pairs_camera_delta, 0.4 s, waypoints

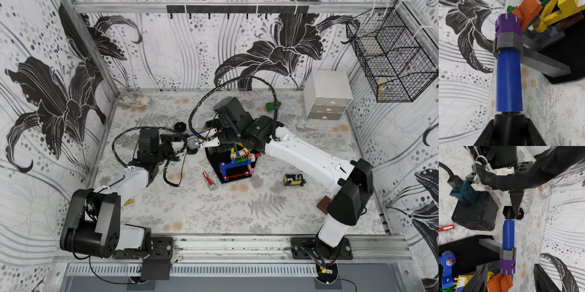R -36 -36 784, -57 0 82, -22 -96 -15, 50. L -128 -26 900, 55 -38 74, 16 92 36, 27. Camera 903, -1 -52 -86

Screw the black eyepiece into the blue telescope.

R: position x=+0 y=+0 z=+0 rotation rx=+0.1 ry=-0.1 rz=+0.0 grip=+1 | L: position x=+3 y=-3 z=+0 rotation rx=+23.1 ry=-5.2 rz=+3.0 grip=-27
